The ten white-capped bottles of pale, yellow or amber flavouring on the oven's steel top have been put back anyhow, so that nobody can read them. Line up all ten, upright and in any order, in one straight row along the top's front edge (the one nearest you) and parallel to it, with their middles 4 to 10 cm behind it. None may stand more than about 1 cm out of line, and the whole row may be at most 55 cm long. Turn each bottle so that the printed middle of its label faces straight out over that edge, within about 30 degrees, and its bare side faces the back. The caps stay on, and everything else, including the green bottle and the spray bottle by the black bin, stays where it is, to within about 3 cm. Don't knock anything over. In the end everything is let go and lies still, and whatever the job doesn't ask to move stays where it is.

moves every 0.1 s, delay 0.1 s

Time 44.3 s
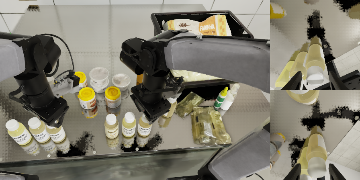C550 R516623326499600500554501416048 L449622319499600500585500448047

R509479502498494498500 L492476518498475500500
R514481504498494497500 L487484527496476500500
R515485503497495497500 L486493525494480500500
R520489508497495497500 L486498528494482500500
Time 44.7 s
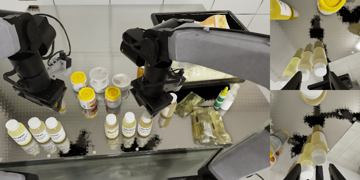C550 R516618327499600501557502418048 L447614327500600503594501466047

R524491512497495497500 L486498530495483500500
R527492517498495498500 L484498538496482500500
R529495520498494498500 L483502540497482499500
R529498520498494498500 L484505538496482499500
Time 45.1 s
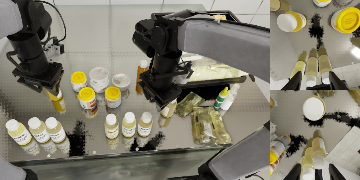C550 R523615332499600501558501419048 L443613338499600501598501480047

R527500519497493498500 L485506534496483499500
R521502515497493498500 L488506526496486499500
R518504513496493498500 L490508520496487499500
R517505512496494498500 L491510515496488499500
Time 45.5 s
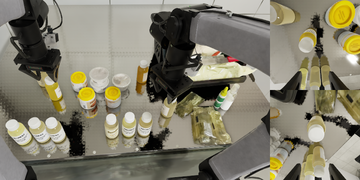C550 R530614338499600502560502420048 L439613350499600502600501492047

R516505513497495498500 L492511514496489499500
R514505511497496498500 L492512512496489499500
R511505510497496498500 L493510511496490499500
R510504510498497498500 L493510510496491499500
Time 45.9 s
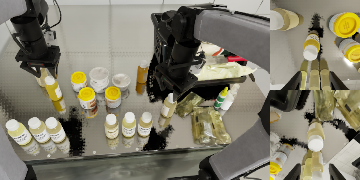C550 R534615341499600501562501422048 L438615354499600501600501499047

R509504510498497499500 L493509510497492499500
R510504510498497499500 L493510508496492499500
R510504511498498499500 L493510508496492499500
R508504510498498499500 L494510507496493499500
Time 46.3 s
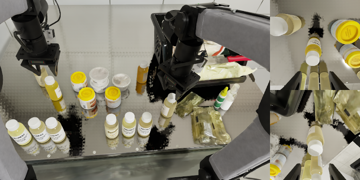C550 R536615342499600500563500423048 L437615357499600501600501503047

R505504508 L495509503496494499500
R503503507 L495508501496495499500
R503503506 L495508500496495499500
R503503506 L495508500496495499500
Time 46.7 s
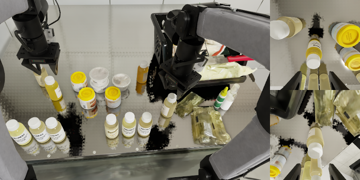C550 R537616343500600500564500423048 L437616359499600501600501504047

R503503506 L496508500496495499500
R503503505 L497507500497496499500
R502502503 L499504499498498499500
hold
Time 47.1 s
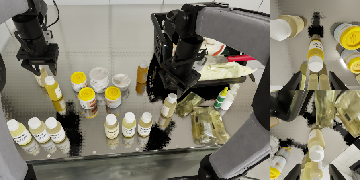C550 R537616345500600499564499424048 L435618359500600499600500508047

hold
hold
hold
hold
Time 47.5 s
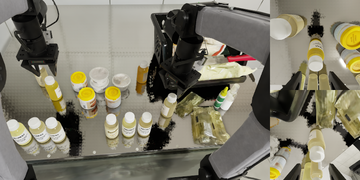C550 R537616345500600499565499424048 L435617359500600498600500509047

R502507499500500499518 L500508500500500500510
R503513498500500500518 L500514500500500500510
R504515498500500500510 L499515500500500500505
R504519497 L499519499
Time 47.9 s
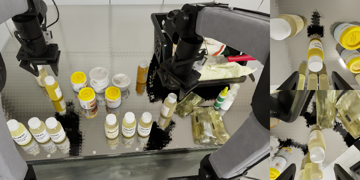C550 R538617345500600499565499424066 L435618359500600498600500509057

R501518497 L499519500
R500517498 L500519500
R500517498 L500518501
R500517498 L500518501
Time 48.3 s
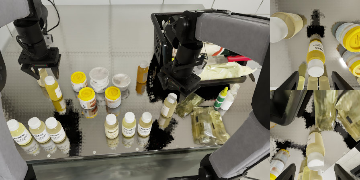C550 R538621345500600499565499424066 L435621358501600497600500509057

R500517498 L500518501
R500516498 L500517501
R500513498 L500514501
R501511497 L500511501
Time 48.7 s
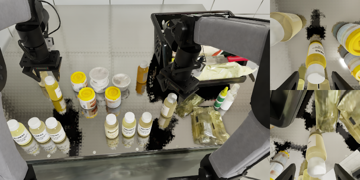C550 R538623345500600499565499424066 L435624358501600498600500509057

R501509496 L500509500
R501509495 L500509499
R501508495 L500509499
R501508495 L501507499
